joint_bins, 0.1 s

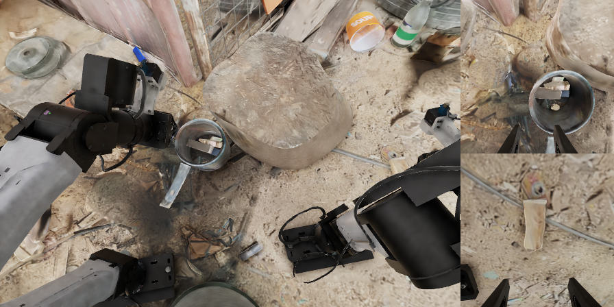R joints -72 78 59 -65 -2 -71, 80 -459 124, 7 -9 -99, -3 -100 9, 62. L joints -26 71 60 -47 4 -3, 279 81 180, 44 -29 -85, -44 -90 8, 36. Camera -12 -33 643, 40 -2 -92, -18 -98 -5

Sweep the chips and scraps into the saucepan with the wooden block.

128 128 128 128 128 128 166 128 128 128 128 128 128 98
